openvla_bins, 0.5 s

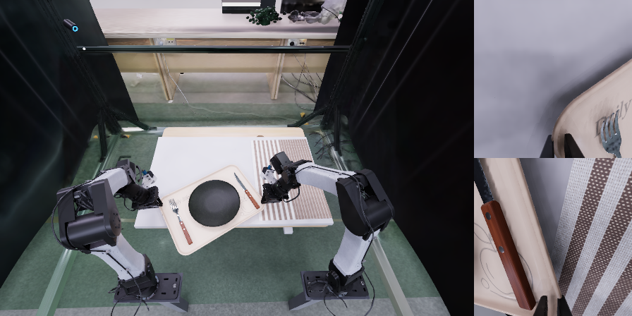R 112 178 877, -46 59 66, 86 11 50, 10. L -316 188 866, 35 50 79, 93 -31 -22, 11. Camera 825, 1 -64 -77

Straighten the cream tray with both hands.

128 128 128 128 127 127 0 128 128 128 128 128 128 0
